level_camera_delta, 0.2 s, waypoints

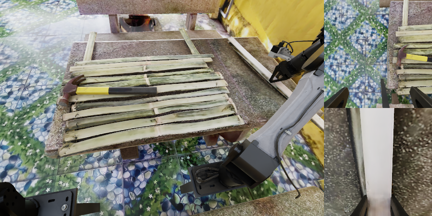R 535 428 456, -10 98 16, 92 3 39, 32. L -376 158 240, -9 88 47, 98 0 19, 92. Camera 458, 8 84 54, 100 -9 0

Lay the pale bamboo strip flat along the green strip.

R499499500500499500512 L500500500
